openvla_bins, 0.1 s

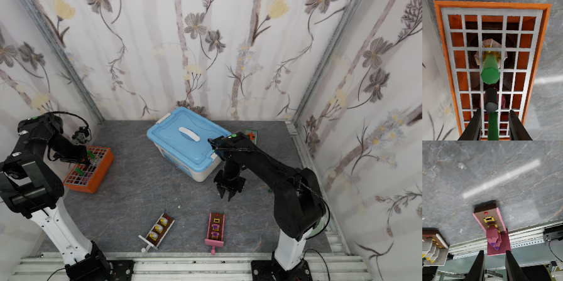R 57 211 702, -12 85 51, 91 30 -28, 24. L -551 92 800, 4 57 82, 99 8 -11, 32. Camera 803, 1 -63 -77

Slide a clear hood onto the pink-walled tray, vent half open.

134 122 131 130 133 135 65 134 129 120 128 127 129 88
